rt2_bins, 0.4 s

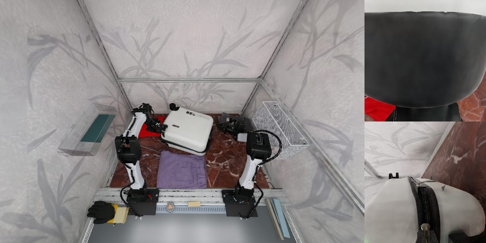R 503 -243 115, 59 78 -19, -6 -20 -98, 3. L 415 241 164, 15 -33 -93, -89 36 -27, 44. Camera -113 46 892, 64 1 -77, 1 -100 -1

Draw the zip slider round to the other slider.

0 154 151 128 129 127 148 255 132 126 128 127 128 142 255
